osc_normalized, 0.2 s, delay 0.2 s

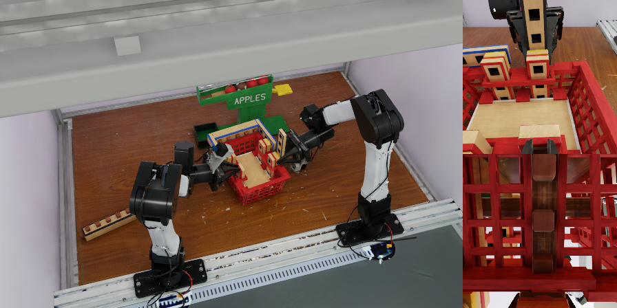R 265 -94 114, -16 95 -26, -99 -17 1, 31. L 241 54 130, 13 -96 -24, -99 -13 -3, 11. Camera -598 311 1164, 65 -19 -74, -27 -96 1

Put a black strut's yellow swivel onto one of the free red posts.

[-0.008, -0.002, -0.003, -0.008, 0.001, -0.044, 0.38, 0.001, -0.003, 0.001, -0.002, -0.003, 0.003, 0.79]
